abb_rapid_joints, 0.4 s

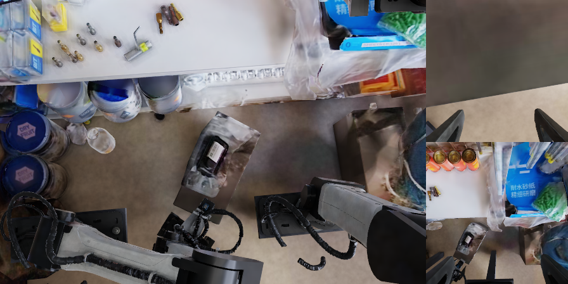R joints -13 76 97 -84 -6 -10, 272 -274 617, 46 0 -89, -2 -100 -1, 94. L joints -108 156 35 38 -17 -69, -20 10 66, 24 -20 -95, -62 -78 1, 79. Camera 7 -12 1021, 20 -6 -98, -9 -100 4
T_ROB_R: MoveAbsJ [-13.2,76.5,97.2,-83.9,-6.1,-10.4], vmax, fine, tool0;
T_ROB_R: g_MoveTo 94.0;
T_ROB_L: MoveAbsJ [-108.2,155.9,34.9,37.9,-16.8,-68.9], vmax, fine, tool0;
T_ROB_L: g_MoveTo 78.8;

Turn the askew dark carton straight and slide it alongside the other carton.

T_ROB_L: MoveAbsJ [-107.8,159.6,40.6,37.6,-35.3,-75.7], vmax, fine, tool0;
T_ROB_L: g_MoveTo 79.1;
